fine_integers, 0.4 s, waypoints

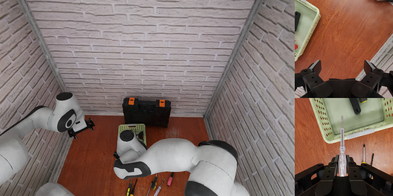R 268 92 165, 1 15 -99, -21 -97 -15, 13. L 370 326 314, 0 0 -100, -57 82 0, 85. Camera -121 -52 1157, 69 0 -73, 2 -100 1
26846,9201,16495,-29711,3161,33,1280,37003,32563,31368,9402,-29971,-62,8496

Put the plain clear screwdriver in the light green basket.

34697,9866,15411,-29229,1279,337,45,37001,32553,31362,9392,-29961,-73,8496
